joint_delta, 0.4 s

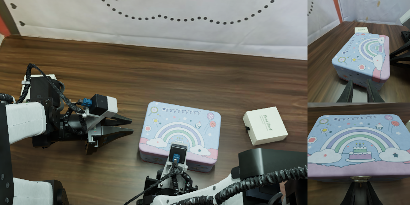R joints 93 94 35 -44 56 105, 130 -26 49, 83 -8 -55, -10 -100 1, 17. L joints 12 79 20 -21 74 79, 200 87 92, 25 -93 -27, -97 -26 0, 21. Camera -76 -3 708, 49 5 -87, 11 -99 0

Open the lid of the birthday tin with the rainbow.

R404371519487306329497 L500500500500500500501
